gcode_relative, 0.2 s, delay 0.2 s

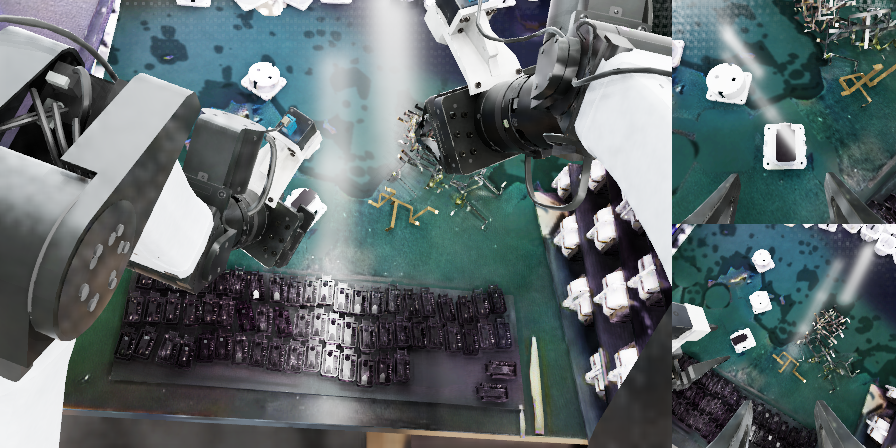R 367 -190 218, 51 22 -83, 39 -92 -1, 47. L 378 -50 54, 52 -49 -70, -66 -75 3, 63. Camera -1 8 699, 48 -16 -86, -8 -99 13

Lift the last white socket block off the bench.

T1 G91 G1 X0.0 Y0.0 Z0.0 A0.0 B0.0 C0.0 S45.8
T2 G91 G1 X3.9 Y-4.3 Z-5.4 A0.2 B-0.4 C0.4 S64.1
